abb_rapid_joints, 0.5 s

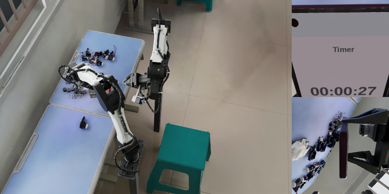R joints 98 103 77 -76 62 -15, 108 1 320, 89 2 -46, 40 48 78, 46. L joints -36 110 87 -67 36 -44, 230 18 265, -35 -47 -81, 22 -88 42, 78. Camera -240 968 1605, 15 -57 -81, -97 -25 0
T_ROB_R: MoveAbsJ [97.7,103.2,76.9,-75.8,61.9,-14.5], vmax, fine, tool0;
T_ROB_R: g_MoveTo 46.4;
T_ROB_L: MoveAbsJ [-36.5,109.9,87.1,-67.3,36.0,-44.5], vmax, fine, tool0;
T_ROB_L: g_MoveTo 78.2;

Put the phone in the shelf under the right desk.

T_ROB_R: MoveAbsJ [97.7,104.3,76.8,-77.6,64.8,-14.5], vmax, fine, tool0;
T_ROB_R: g_MoveTo 45.6;
T_ROB_L: MoveAbsJ [-36.9,109.1,88.3,-66.8,38.1,-45.9], vmax, fine, tool0;
T_ROB_L: g_MoveTo 37.6;
